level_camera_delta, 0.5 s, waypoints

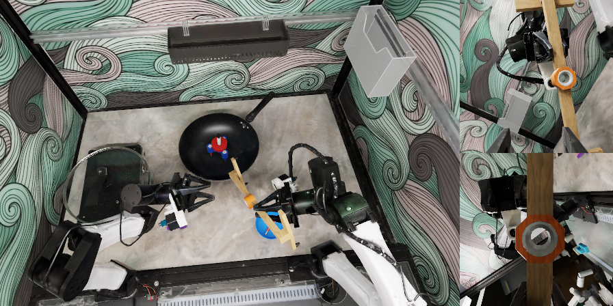R 59 679 236, -96 28 -8, 28 84 -46, 18. L -77 687 294, 98 -19 -3, 16 91 -38, 44. Camera 968, -2 86 52, 100 3 0

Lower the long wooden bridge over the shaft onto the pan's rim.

R472460489506484524483 L503500501498499500501
